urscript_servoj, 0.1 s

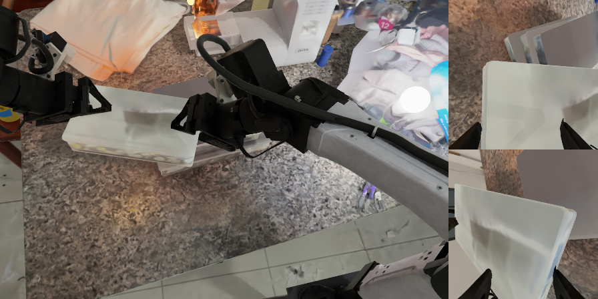R joints 31 94 78 -36 -19 52, 346 -39 199, 34 59 -73, -12 -75 -65, 61. L joints -12 112 107 -66 31 -7, 416 137 197, 18 -56 -81, -22 -82 52, 77. Camera 56 7 703, 43 -18 -89, -21 -97 9
servoj([0.5340, 1.6362, 1.3688, -0.6310, -0.3289, 0.9054]) # right
rq_move(87) # right
servoj([-0.2027, 1.9623, 1.8745, -1.1467, 0.5468, -0.1241]) # left
rq_move(42) # left

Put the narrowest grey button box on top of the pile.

servoj([0.4762, 1.7073, 1.4422, -0.6774, -0.6521, 0.7139]) # right
rq_move(88) # right
servoj([-0.3258, 1.9414, 1.8503, -1.0320, 0.5991, -0.3204]) # left
rq_move(44) # left
